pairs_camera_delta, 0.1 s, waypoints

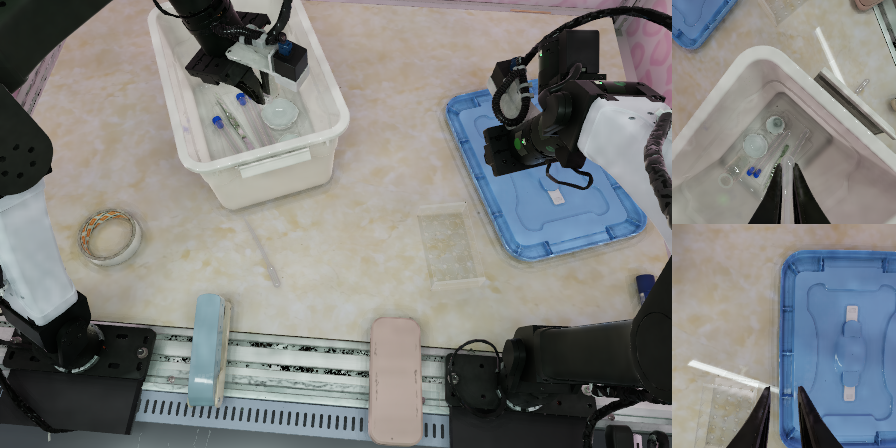R 242 -102 707, -10 4 99, 97 -23 11, 26. L -103 -176 637, 33 49 80, -49 82 -30, 10. Camera 700, 0 -43 -90

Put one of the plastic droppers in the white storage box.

R: position x=+0 y=+0 z=+0 rotation rx=+0.1 ry=+0.0 rz=-0.1 grip=+1 | L: position x=-8 y=+4 z=+61 rotation rx=-1.8 ry=+1.0 rz=+4.3 grip=-10
